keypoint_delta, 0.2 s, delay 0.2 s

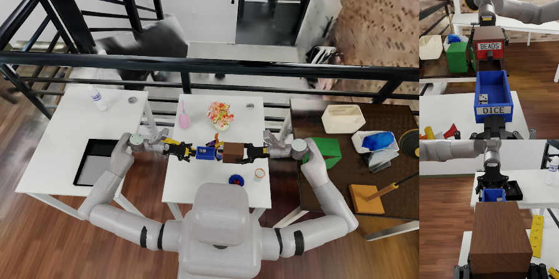R 132 939 498, -96 27 7, 7 1 100, 60. L -77 961 513, 98 20 -8, -8 0 -100, 10. Camera 1279, 0 85 52, 100 0 0

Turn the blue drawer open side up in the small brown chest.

R499501500501499513499499485 L507501499501499511500499491
